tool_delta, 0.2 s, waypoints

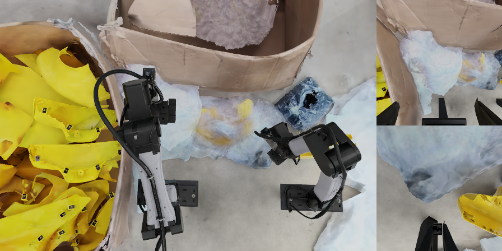R 367 1329 105, 1 100 -2, 79 0 62, 11. L -103 886 213, 3 88 48, 100 -1 -3, 92. Camera 1504, 0 99 17, 100 0 0

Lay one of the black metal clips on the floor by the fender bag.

R493461503499501494495 L500500500
